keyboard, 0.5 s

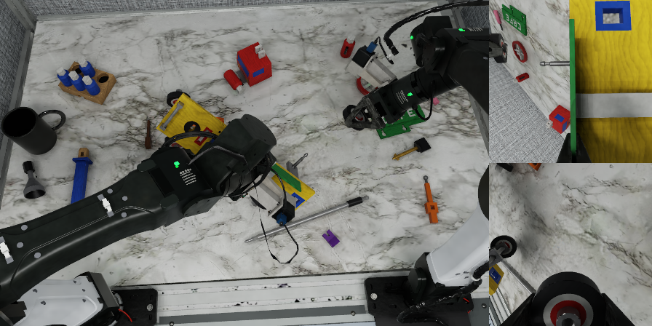R 220 665 371, -62 79 -2, 60 49 64, 55. L 24 618 262, 42 76 50, -64 64 -44, 4. Camera 790, -1 93 38, 100 1 0

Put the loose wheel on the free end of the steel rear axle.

R> a40 r8 s32 k6 q1 j6 x40 L> x4
